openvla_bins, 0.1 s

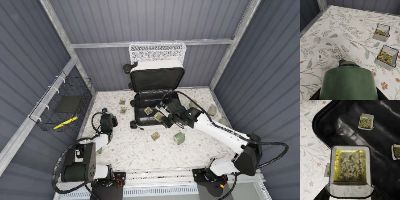R 83 120 775, -43 19 88, 67 -59 45, 54. L -300 138 913, -25 -29 92, 95 -25 18, 63. Camera 873, -2 -65 -76

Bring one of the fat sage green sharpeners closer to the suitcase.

123 139 126 128 125 123 117 131 133 124 128 127 127 142
